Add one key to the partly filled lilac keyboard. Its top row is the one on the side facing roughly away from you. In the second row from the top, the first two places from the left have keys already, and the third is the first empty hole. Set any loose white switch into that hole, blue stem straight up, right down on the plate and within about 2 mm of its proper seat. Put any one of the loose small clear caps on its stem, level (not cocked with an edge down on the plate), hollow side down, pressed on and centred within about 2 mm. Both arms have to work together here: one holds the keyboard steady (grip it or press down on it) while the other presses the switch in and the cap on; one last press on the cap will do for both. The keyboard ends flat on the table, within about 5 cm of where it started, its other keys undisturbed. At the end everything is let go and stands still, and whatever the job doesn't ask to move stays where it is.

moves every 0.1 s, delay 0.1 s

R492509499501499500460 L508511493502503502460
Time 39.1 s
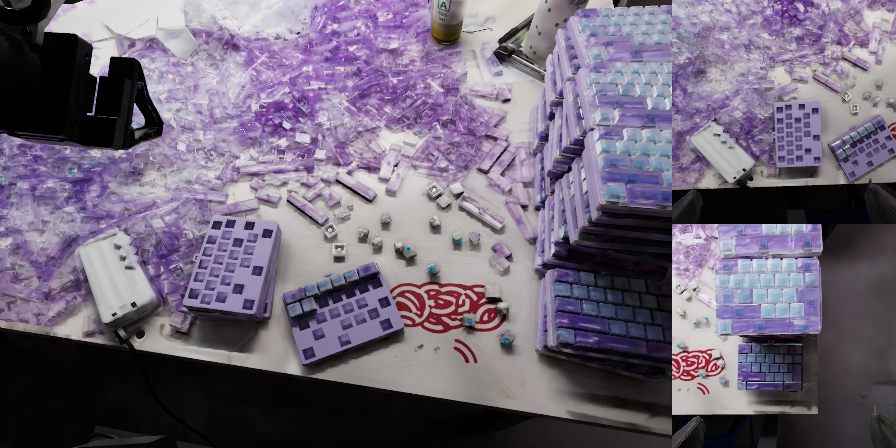C559 R583567297507589544599500483092 L448565318510589544598498482092

R484518498502499500460 L516521487504506504460
R485515498503499500460 L515518485504506503460
R482512496505499500465 L515516483506505504460
R480515497506499499477 L517520484508506505465
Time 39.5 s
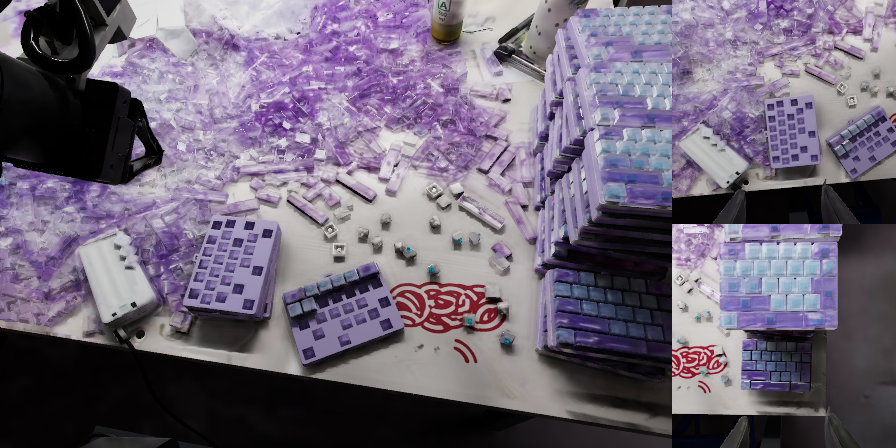C559 R579573297506590544599501485032 L452572315511588546597501475031

R476520496505499500493 L520526480507507505484
R476521496504500500500 L519527480507506505500
R477522496505500500500 L519527481507505506500
R478522497505501500500 L518527482507505506500
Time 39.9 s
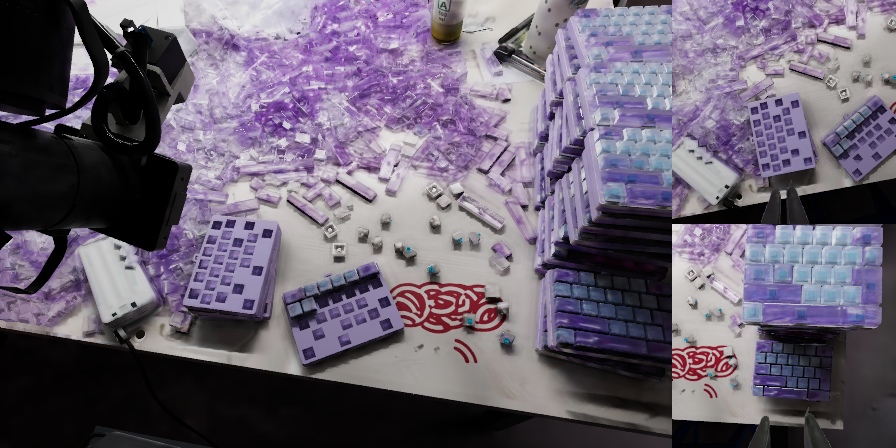C559 R571582296504588548599501490017 L461581308512585551593508464002

R478522496505501500500 L516527482507504506500
R478522497505501500500 L516528483508503506500
R479522497505501500500 L515527484508503505500
R480522497505502500500 L514527485508502505500
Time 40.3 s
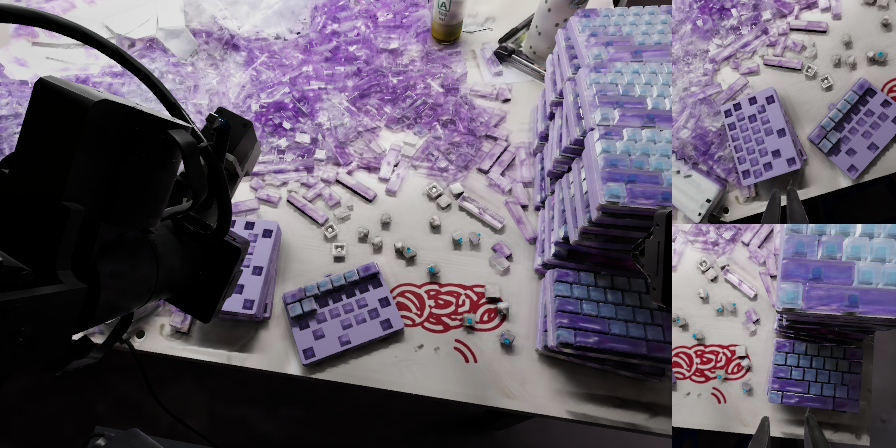C559 R562591295502586551600501493017 L469591301514582555587517453002

R479522497505502500500 L514527485509502505500
R480522497505502500500 L515526486509502505500
R480522498505502500500 L515526487509502505500
R481522498505502500500 L515526488510501504500
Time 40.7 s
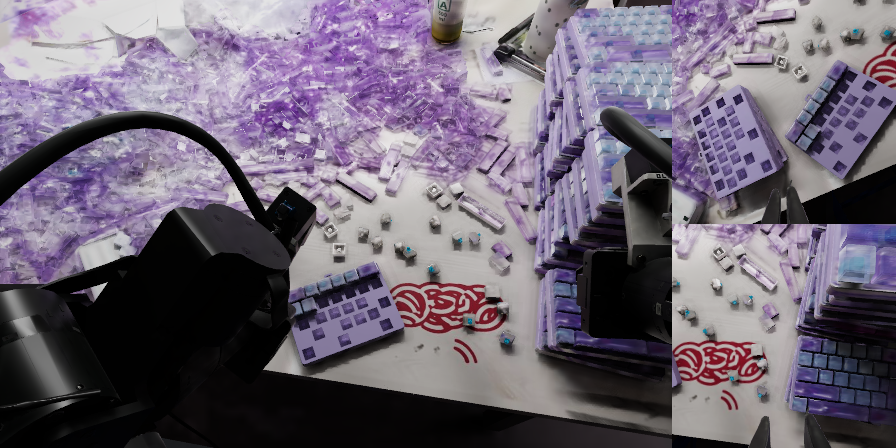C559 R555599294501584554600502496017 L476601295515580558580525445002

R481522498505502500500 L514526488510501504500
R482522499505502500500 L513528492511501503500
R482523500505502500500 L513531496511502503500
R483522500505502500500 L511532497510502504500
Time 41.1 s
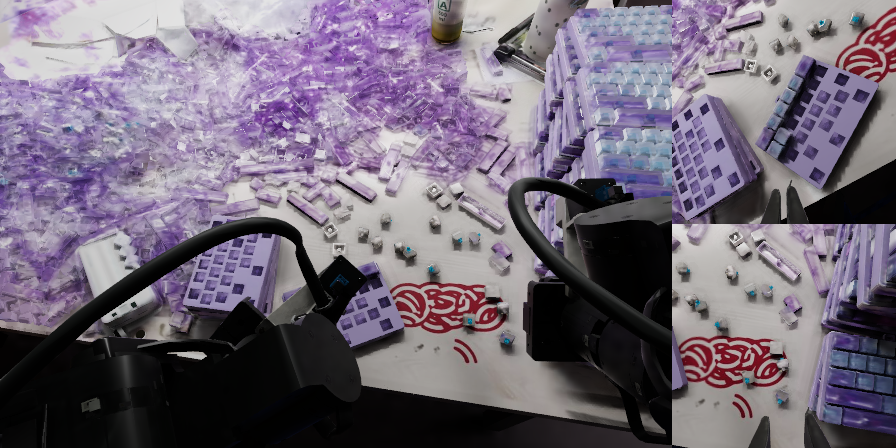C559 R546610293499582557600502499017 L485612289518575564572534440002

R490514500504503500500 L504520499507500504500
R493513501503503500500 L501517503507500503500
R493511503504503500500 L502516507507501501500
R492513502503502499500 L500520506506503503500
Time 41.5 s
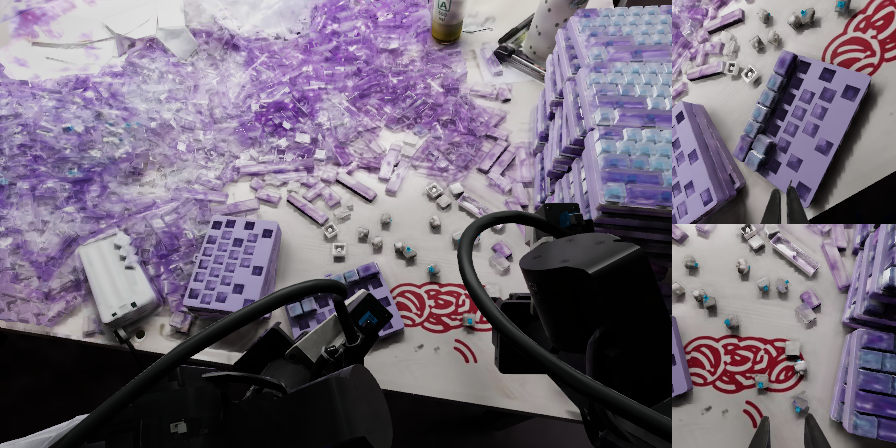C559 R541616293499580560600502499017 L488621288518572567569540440002

R494511501 L498519505505504506500
R496507502 L498514504505504506500
R497505503502501500500 L498511505504503505500
R497504503 L497509505504502504500
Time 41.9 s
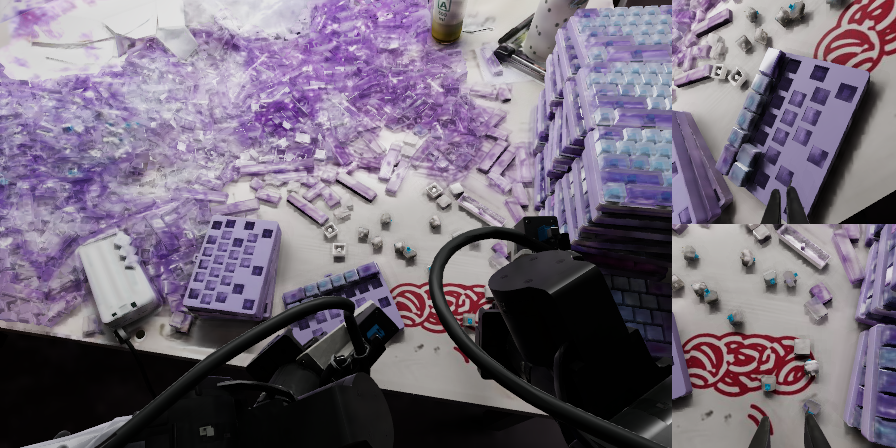C559 R539620293500579561600501499017 L489627289519570569566543438002

R496504502 L497508505503502503500
R495504502503500500500 L496508506503501503500
R496505502 L496508506503501503500
R497505501 L496509505502501503500
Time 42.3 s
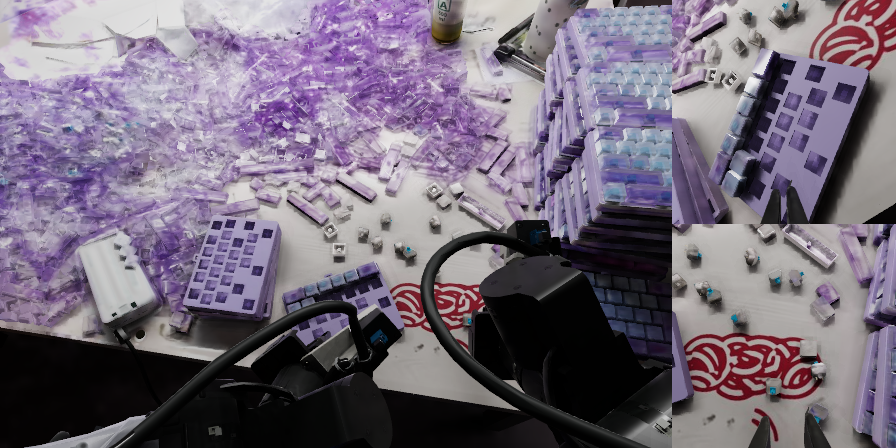C559 R537622293499579562600502500017 L490629290520568570564545437002

R498503501 L496506504502500503500
R499500502 L496503503
R499498502 L497501503
R499498502 L497500503
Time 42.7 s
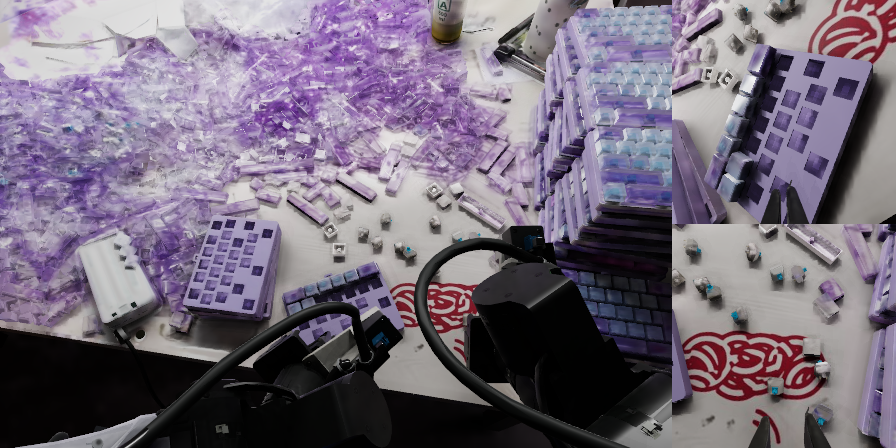C559 R537624293499579562600502500017 L490631290520568570562547437002

R499498502 L497500503
R500498503 L497500503
R500498502 L497500502
L498500502
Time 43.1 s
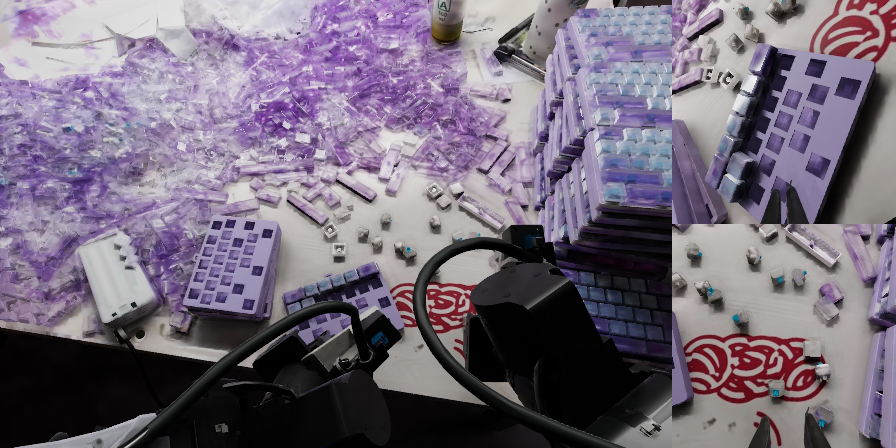C559 R537623293499578563600502499017 L489631290519568570562547437002

hold
hold
hold
hold
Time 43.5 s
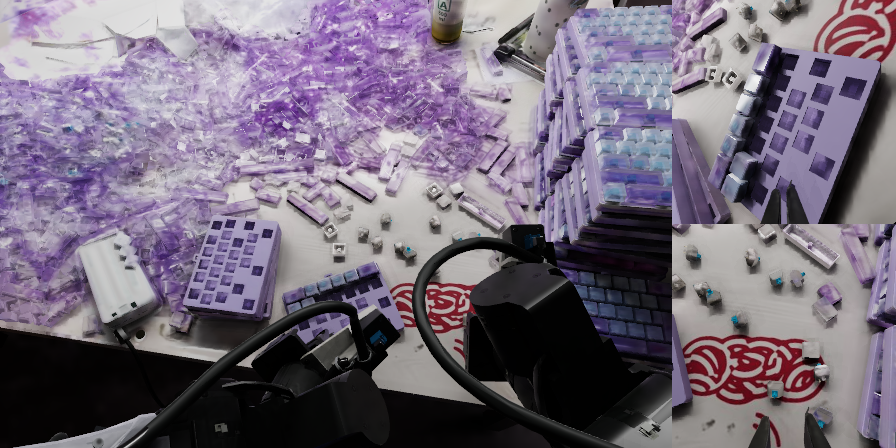C559 R537623294500578563600501499017 L489631291519568571562548438002

hold
R496508502500501500500
R493514504500502501500
R494520502499503500500
R496519500499503499500
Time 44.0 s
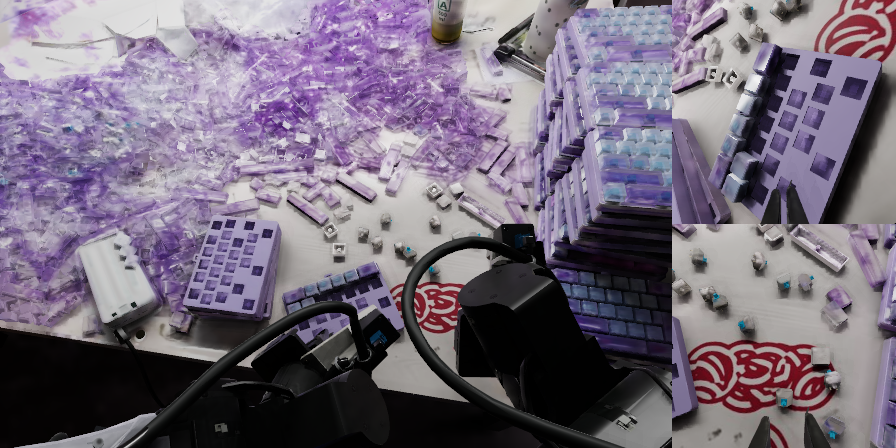C559 R535624295499577564600502499017 L489631291519568571562548438002

R499512500
R501509501
R502508502500502500500
R501510502
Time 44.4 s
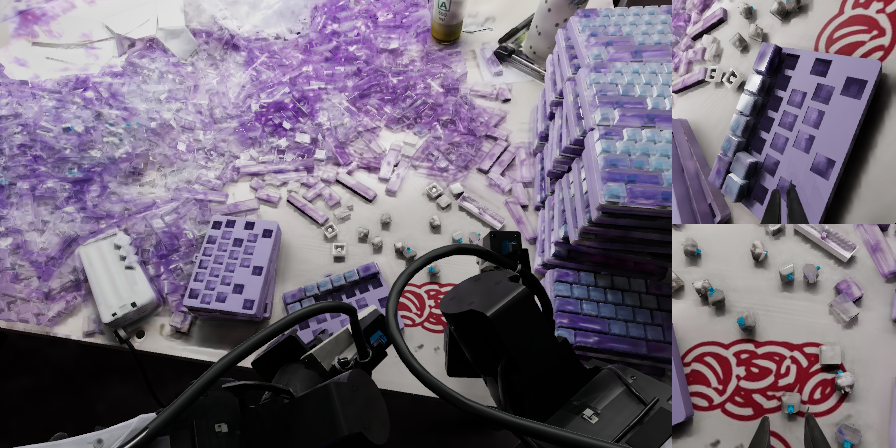C559 R533629296500577564600502497017 L489631291519568571562548438002

R502511501
R502510502
R502510502499502499500
R503507501
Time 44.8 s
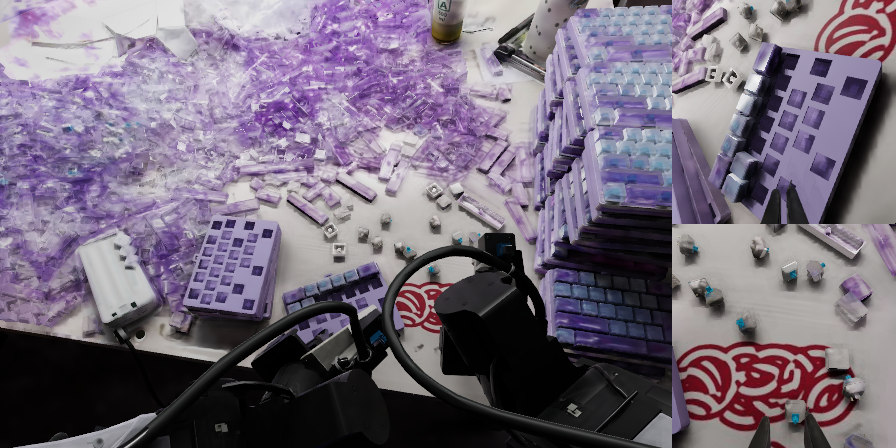C559 R533632297500577564600503496017 L489631291519568571562548438002

R504505500
R503502500
R503502500
R503502499
R503501499
R503501500
R502501500
hold
R501503499
R501505499499500499500
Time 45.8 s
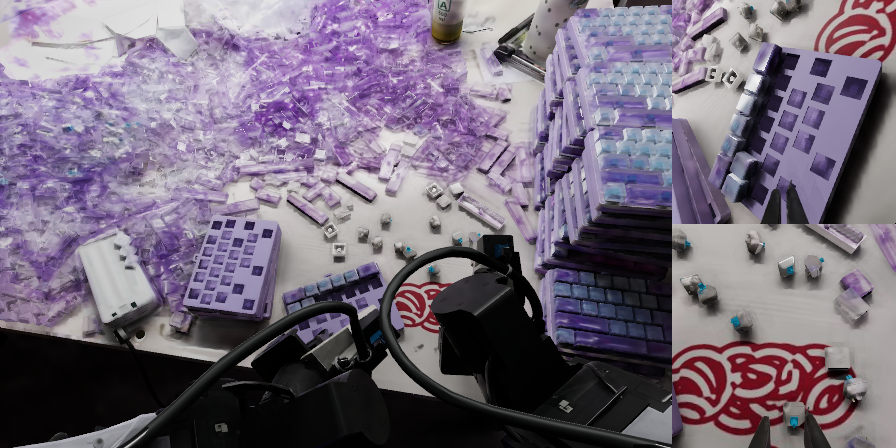C559 R533633297502577564600502495017 L489631291519568571562548438002

R501506498498500498500
R501506499
R502505499498500498500
R502506499
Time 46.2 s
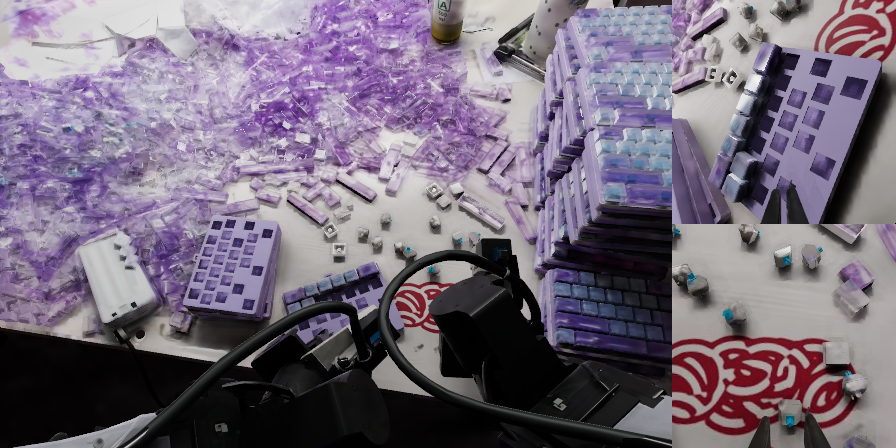C559 R534635296503578562600500495017 L489631291519568571562548438002

R501506499498500498500
R501506499498500498500
R500503500
hold
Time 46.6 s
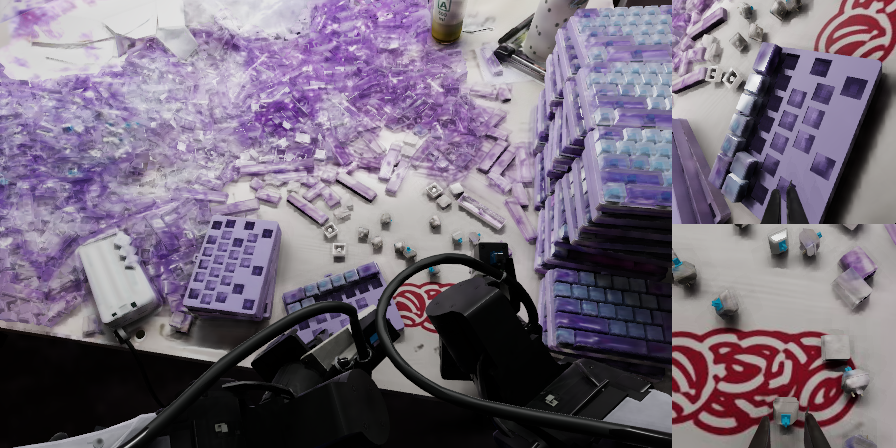C559 R534638296505580560600498495017 L489631291519568571562548438002

R500499502
R500499502
R499499501
R499499501
R499498502
R499498502
R499498501
R499498501
R499498501
R499499501
R499498501
R499498501
R499498501
R499499501
R499499502
R500499502
R499499501
R499499501
R499499501
R499499501
R499499501
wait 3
R500500500500500500495
R500500501500500500495
R500500500500500500495
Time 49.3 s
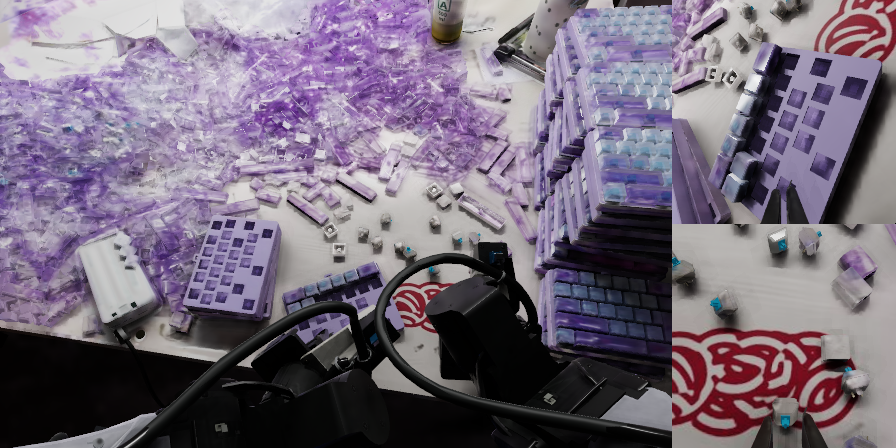C559 R534638296505580560600497495014 L489631291519568571562548438002

R500500500500500500495
R500500500499500500495
R500500500500500500495
hold
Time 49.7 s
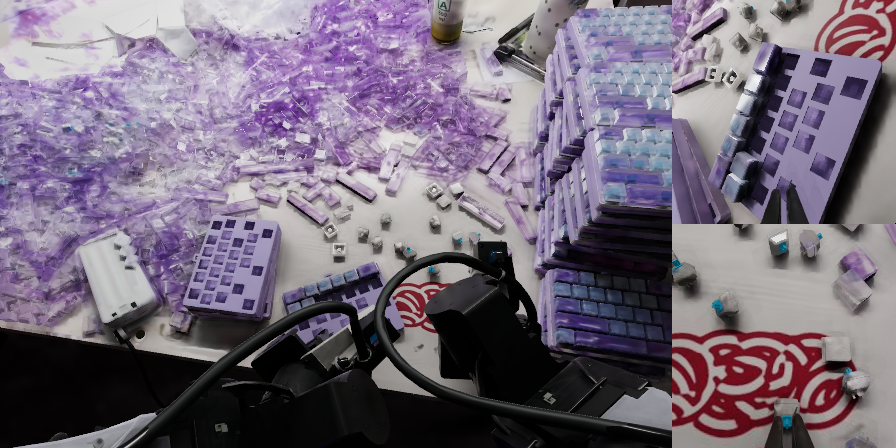C559 R534637296505580560600498495004 L489631291519568571562548438002

R501501498
R501502499
R501501499
R498492502503500502507
R496482505506500505500
R494473509509500507500
R493468510511500508500
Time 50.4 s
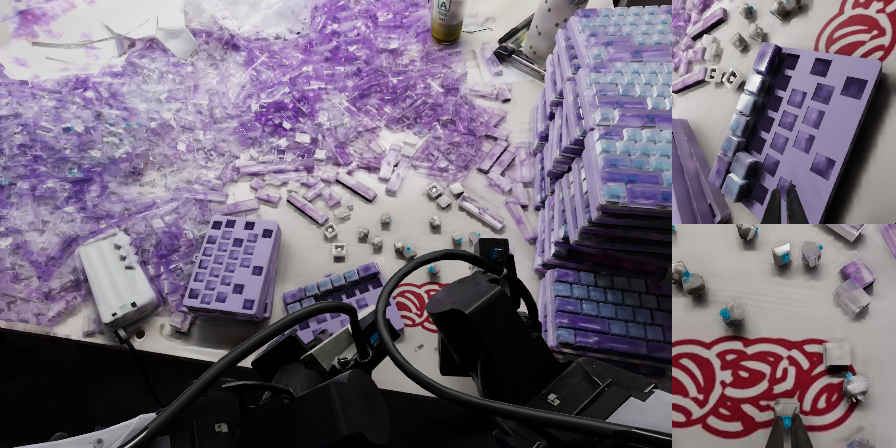C559 R533635297503578563600500495003 L489631291519568571562548438002

R494469518503496505500 L500503499499500501500
R495468527495494502500 L500505498498501501500
R494473527493492501500 L501505498
R486477526490489500500 L501506497497501501500
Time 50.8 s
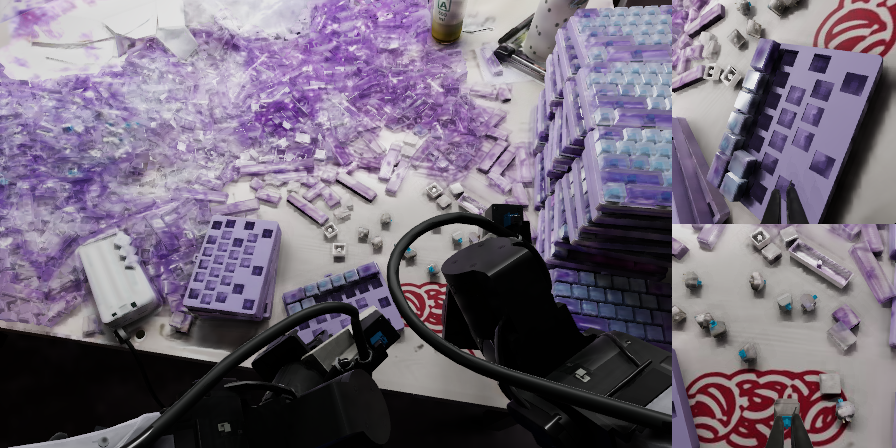C559 R533625304501576564600504494003 L489632291518568571562549438002

R482481524486487498500 L501508497496501502500
R481480525488487499500 L501508497497501502500
R471483520489487500500 L502507497497501501500
R462488511487487499500 L502507497497501501500
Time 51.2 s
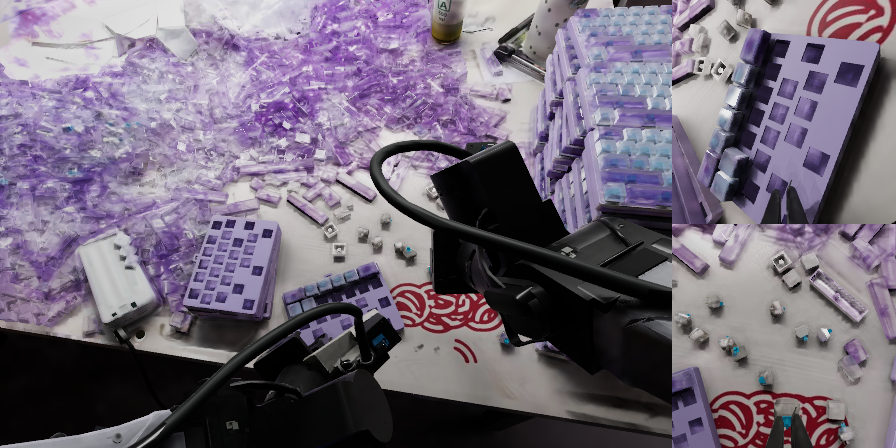C559 R530618312499585553600500502003 L488634290516570569560549436002

R462493508487489500500 L502506496496501501500
R456495503488488501500 L501506496496502500500
R454498499487489500500 L501506495496502500500
R455500496488489500500 L500506495497502500500
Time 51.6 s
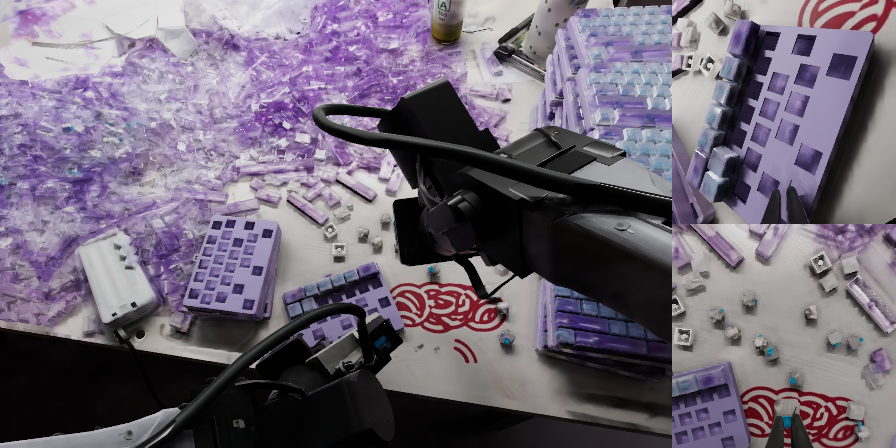C559 R520615315498592539599497511003 L488636290516572567559548435002

R455503494487490500500 L499507495496502501500
R455504491486491500500 L499507494496502501500
R457505492487492501500 L499507494496501501500
R458510486486492501500 L498509493495502502500
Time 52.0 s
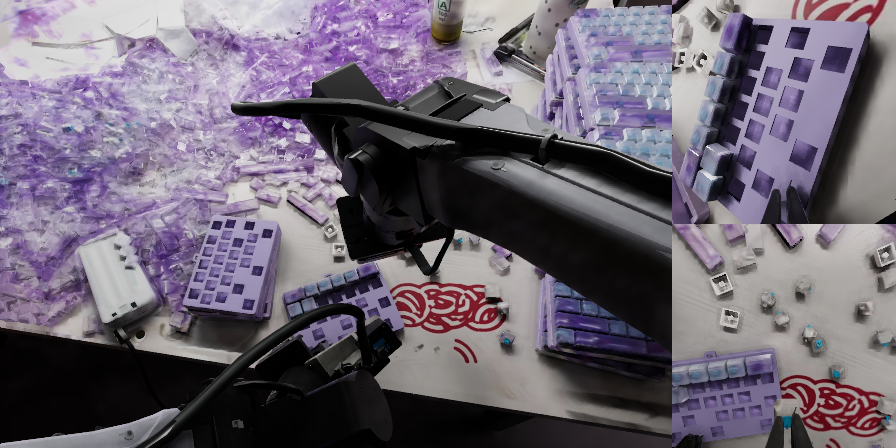C559 R506616314499597525597495522003 L488637289516573566558547434002

R460514481485492500500 L497511492494502502500
R463515480486493500500 L497512491494502502500
R469517480488494501500 L497511492495502502500
R475517482491496502500 L496511492495502503500
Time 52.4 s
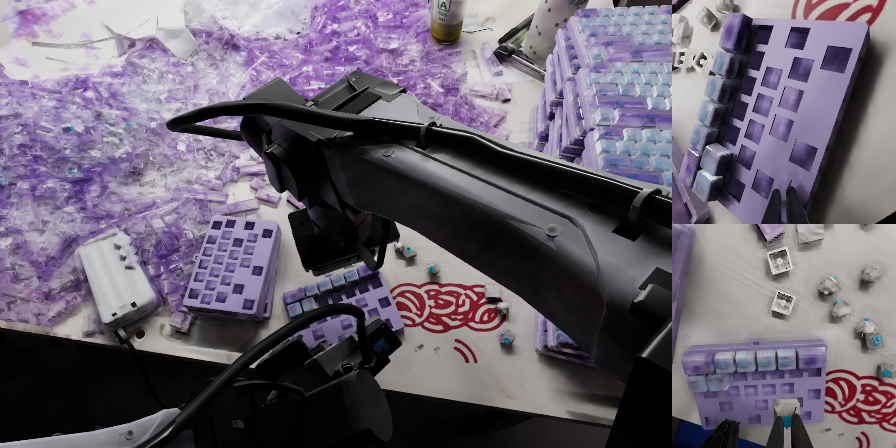C559 R495620310500599512595496531003 L488637289516573566558547434002

R480516484492497502500 L496511491494502503500
R483514485493498501500 L496511491494502502500
R486511487494499501500 L496511492495502502500
R489511490496499502500 L496511491494502502500
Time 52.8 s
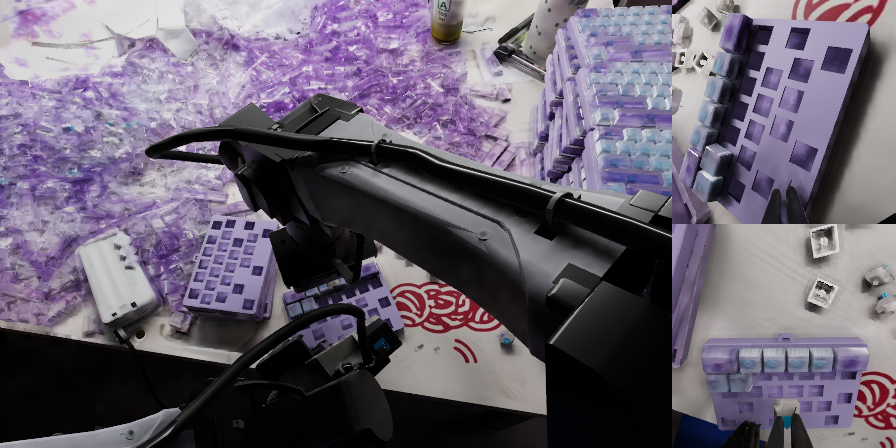C559 R490625306500600507594497534003 L488637289516573566558547434002

R492511492496500502500 L496511491494502503500
R494512492496500501500 L496511492494502502500
R495515491496500500500 L496511492495502502500
R496517490496499500500 L496511491494502503500
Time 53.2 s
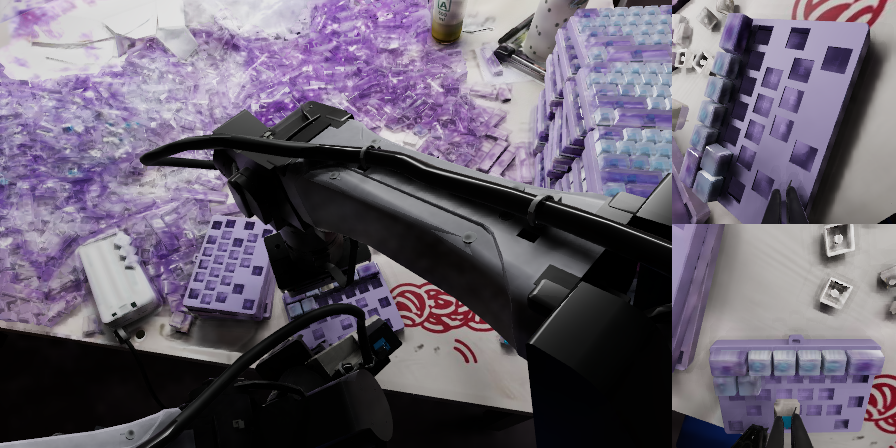C559 R489626306500600506594498534003 L488637289516573566558547434002

R497518489496499500500 L496511491494502503500
R500516488495499499500 L496511492495502502500
R500514488495499499500 L496511492494502502500
R500512489495499499500 L496511491494502503500
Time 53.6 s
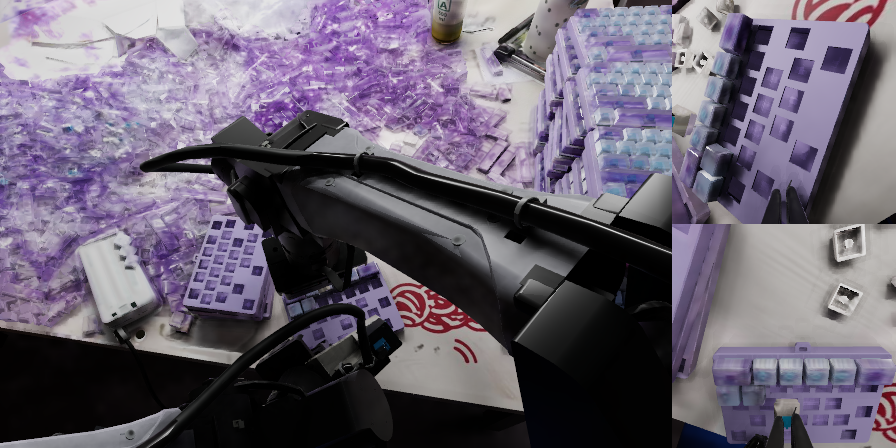C559 R488627306499600507594499534003 L488637289516573566558547434002

R500512489495499499500 L496511491494502502500
R500512489495499499500 L496511492494502502500
R500511489495499499500 L496511491494502502500
R500509491496500500500 L496511491494502503500
R500505494 L496511491494502502500
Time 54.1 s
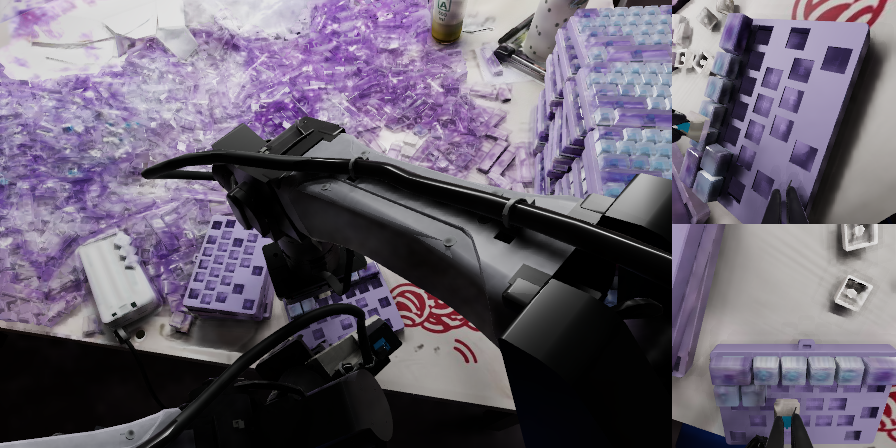C559 R488629304500600505594499535003 L488637289516573566558547434002

R500502497 L496511492494502502500
L496511491494502502500
L496511491494502503500
L496511491494502502500
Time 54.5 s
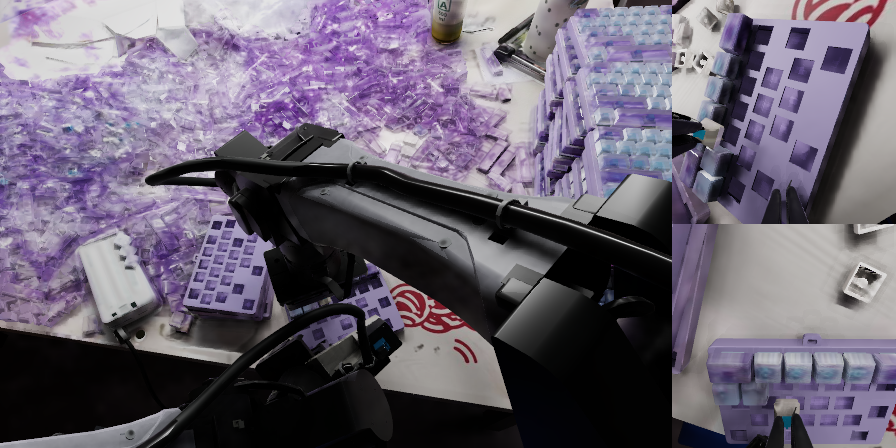C559 R488631303499600503594500534003 L488637289516573566558547434002

L496511492494502502500
R499500501 L496511491494502502500
R498500502 L496511491494502502500
R498501502 L496511491494502502500
R497501503501499501500 L496511491494502503500
R497503503 L496511491494502502500
R498505502 L496511492495502502500
R500507500499500499500 L496511491494502502500
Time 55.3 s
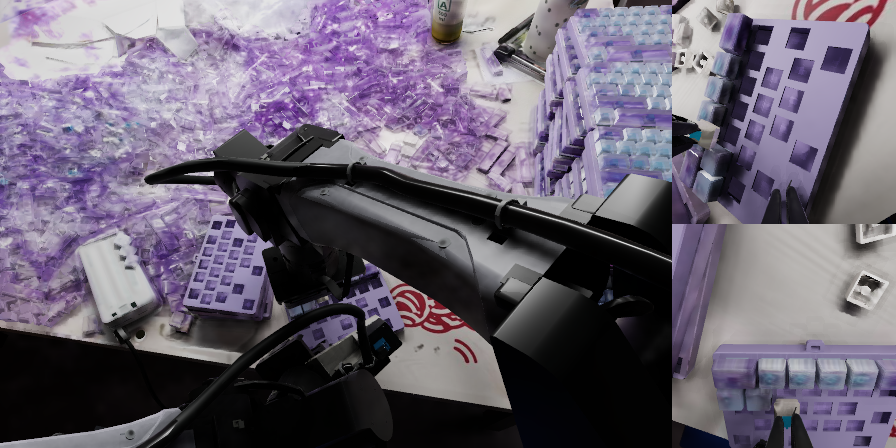C559 R487631304498600504594501534003 L488637289516573566558547434002

R501509499 L496511491494502503500
R501509500 L496511491494502502500
R500508500499500498500 L496511492494502502500
R500506500 L496511491494502502500
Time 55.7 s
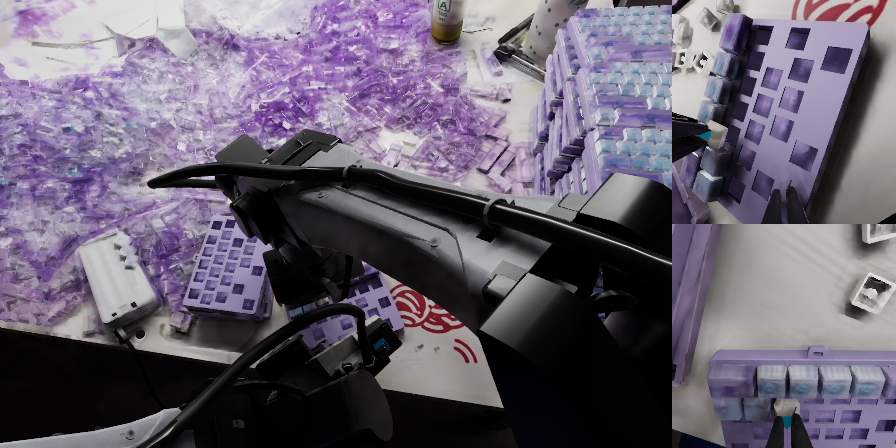C559 R487633304498600503594500534003 L488637289516573566558547434002

R500504500 L496511491494502502500
L496511491494502503500
R500499502 L496511491494502502500
L496511492494502502500
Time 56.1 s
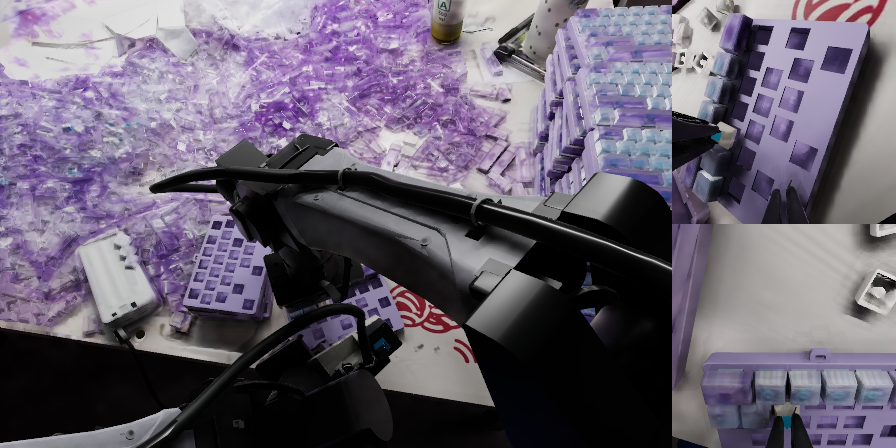C559 R487634304500600502594500534003 L488637289516573566558547434002

L496511491494502503500
L496511491494502502500
R500499502 L496511492494502502500
R499498502 L496511491494502502500
R498497502 L496511491494502502500
R498497502 L496511491494502502500
R498498502 L496511491494502502500
L496511491494502502500
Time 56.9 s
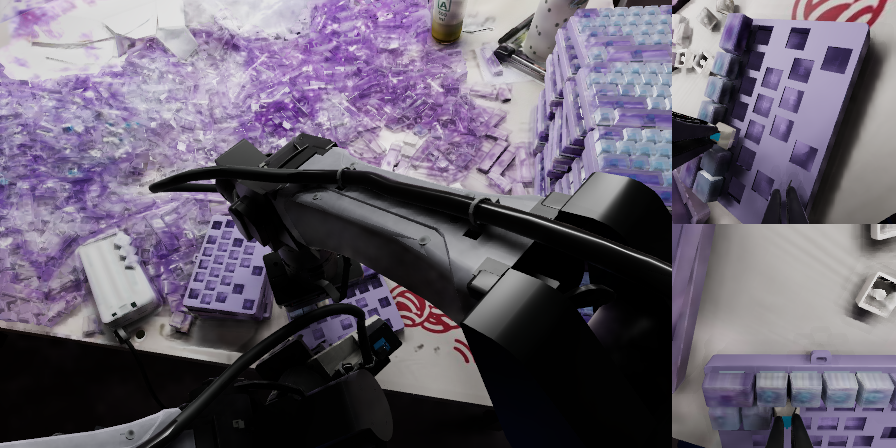C559 R487634304499600502594500534003 L488637289516573566558547434002

L496511491494502502500
L496511491494502502500
L496511491494502502500
R501500499 L496511491494502502500
L496511491494502502500
R502500499 L496511491494502502500
R502500498499500499500 L496511491494502502500
R503502498 L496511491494502502500
R502504498498500499500 L496511491494502502500
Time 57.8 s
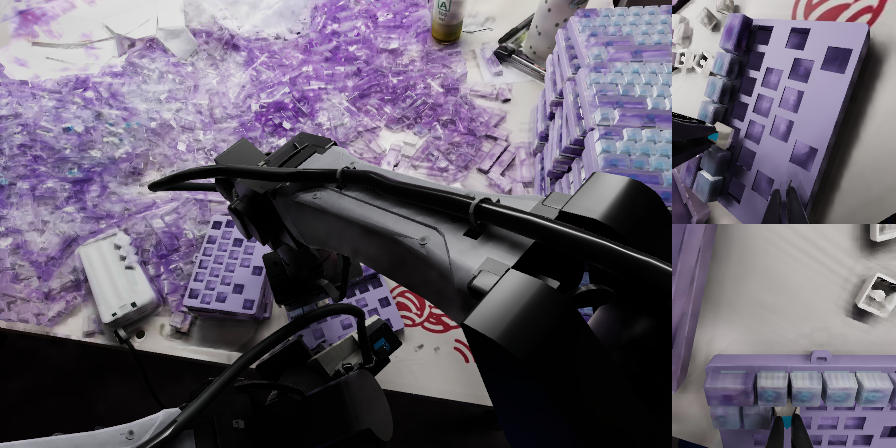C559 R487634304500600502594500534003 L488637289516573566558547434002

R501506499 L496511491494502502500
R502508499498500499500 L496511491494502502500
R502508499 L496511491494502502500
R502509498498500498500 L496511491494502502500
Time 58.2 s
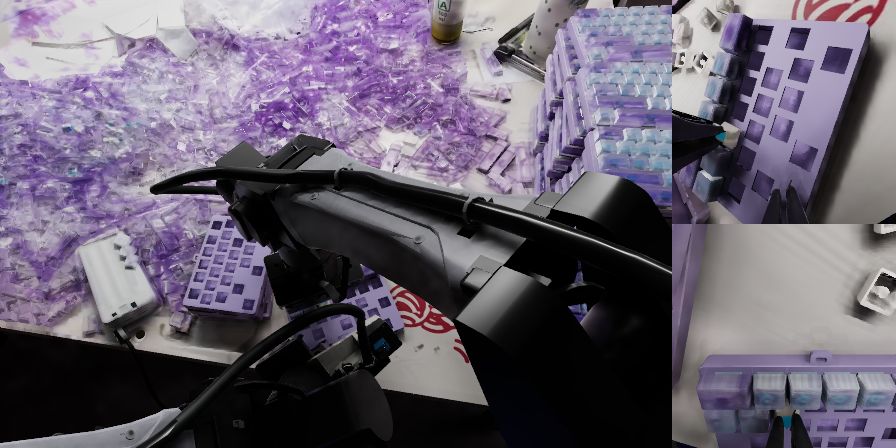C559 R487635304501600501594499534003 L488637289516573566558547434002

R504510496497500497500 L496511491494502502500
R505511496497500498500 L496511491494502502500
R504509496498500498500 L496511491494502502500
R505509495497500498500 L496511491494502502500
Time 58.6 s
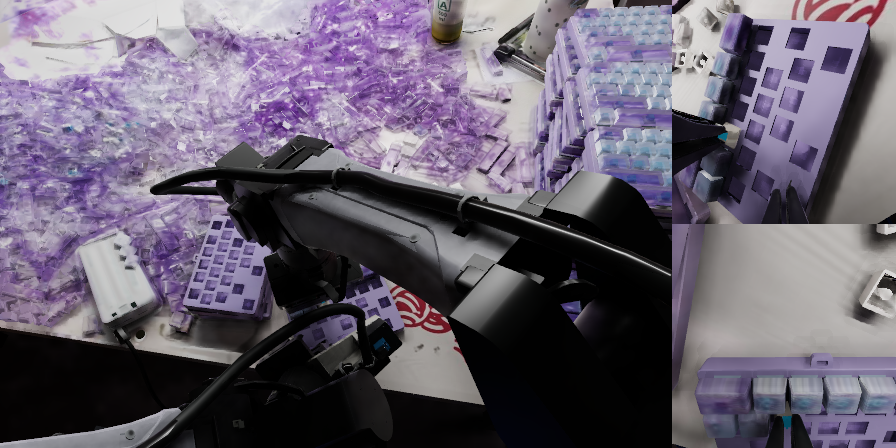C559 R487636304501600501594499534003 L488637289516573566558547434002

R505509495497500498500 L496511491494502502500
R504509496498500498500 L496511491494502502500
R504509496 L496511492495502502500
R504509496498500498500 L496511492495502502500
R505509495497500498500 L496511492494502502500
R505509495497499498500 L496511492495502503500
R502503498499500499500 L496511491495502502500
R500497500500500500500 L496511492495502502500
R500498500500500500514 L496511492495502502500
R500498501500500500507 L496511492494502503500
R499497501 L496511491494502503500
R498494502 L497511492495502502500
R499494503 L497510492495502502500
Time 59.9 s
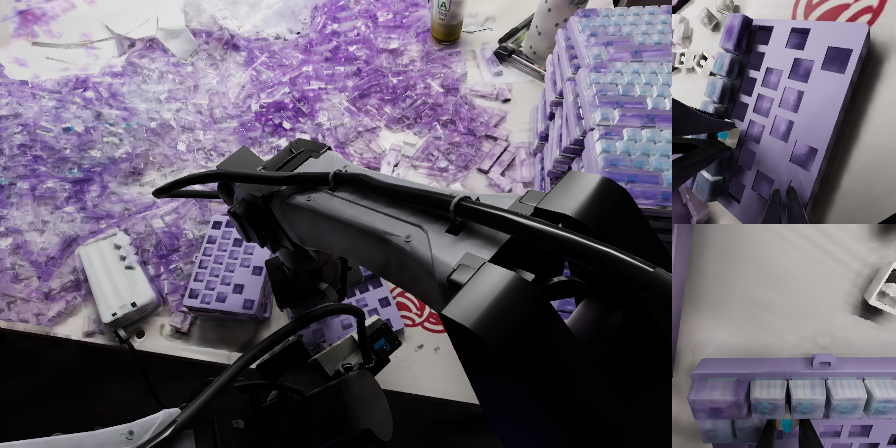C559 R487637303502600499594498534011 L488637289516573566558547434002

R499494503 L497510492495502502500
R499494502 L497510492495502502500
R498488503503500502500 L497510492495502502500
R497483504504500504500 L497510492495502502500
R496478505505500505500 L497510492495502502500
R495473506506500505500 L497510492495502502500
R494469507507500506500 L497510492495502502500
R494466508507500507500 L497510492495502502500
R499461512507499506514 L497510492495502502500
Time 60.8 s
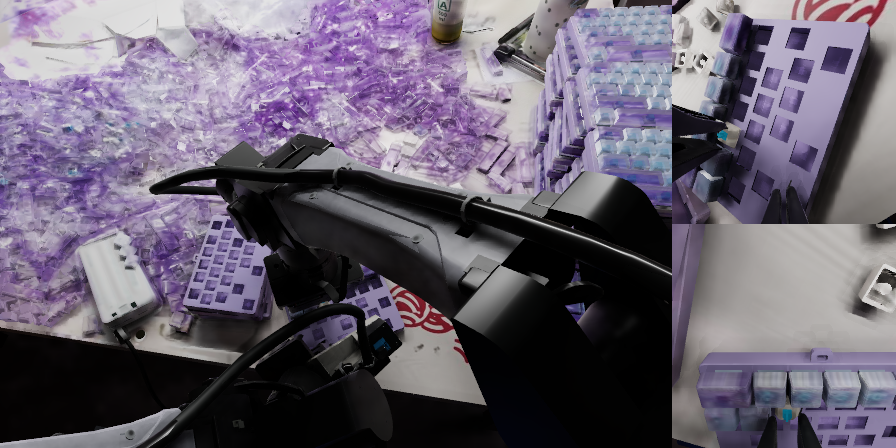C559 R487635303501600501594499534010 L488637289516573566558547434002

R506458516506498505514 L497510492495502502500
R515464525505496505507 L497510492495502502500
R525472533505494504500 L497510492495502502500
R529479534504494504500 L497510492495502502500
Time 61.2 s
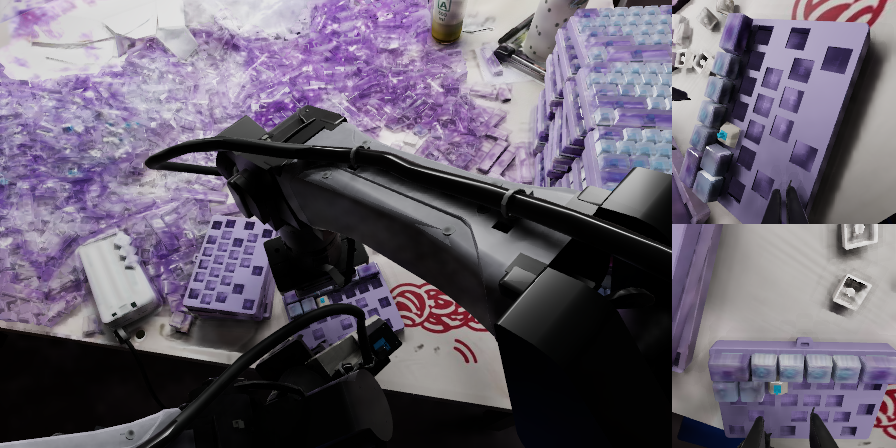C559 R489628307499600502593500536024 L488637289516573566558547434002

R529482532504492503500 L497510492495502502500
R528483531503491503500 L497510492495502502500
R528484531503491502500 L497510492495502502500
R530488532503491502500 L497510492495502502500
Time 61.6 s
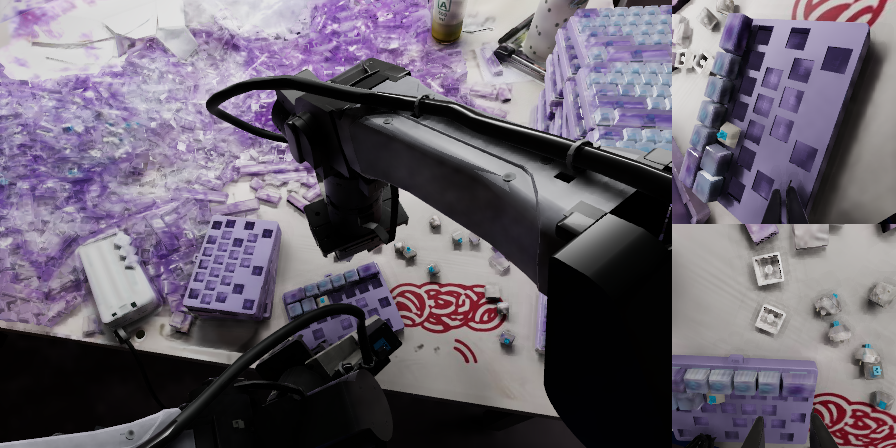C559 R500625316499600503592500539024 L488637289516573566558547434002

R531494532502491501500 L497510492495502502500
R531498530500491500500 L497510492495502502500
R531500530499491500500 L497510492495502502500
R531500530500491501500 L497510492495502502500
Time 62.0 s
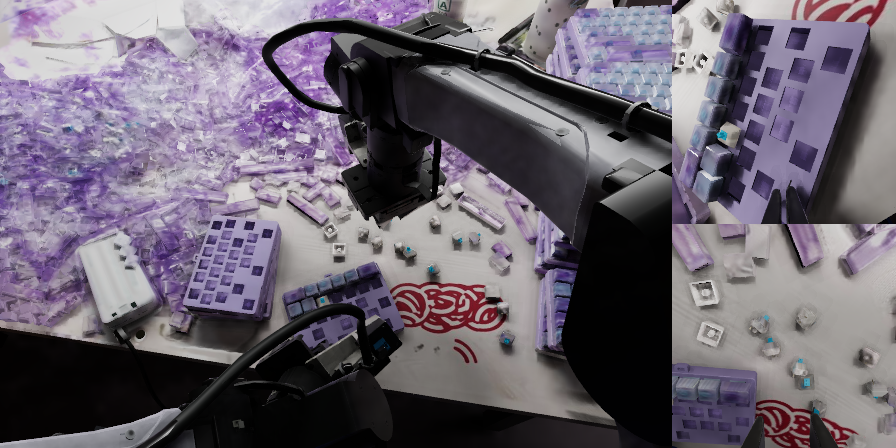C559 R511623326499600503590499544024 L488637289516573566558547434002

R530499530501491501500 L497510492495502502500
R531499530500491501500 L497510492495502502500
R531501531500491501500 L497510492495502502500
R530502530500492501500 L497510492495502502500
